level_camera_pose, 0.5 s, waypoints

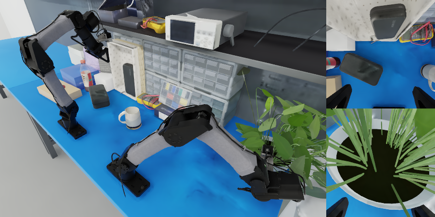R 379 593 442, 49 47 73, 86 -16 -48, 92. L -333 353 996, 32 89 33, 73 -1 -69, 92. Camera 663, 0 57 82, 100 0 0
R595648360549547573586484452092 L417588499532589533573499431092

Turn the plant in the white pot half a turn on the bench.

R588651361541544580589500454092
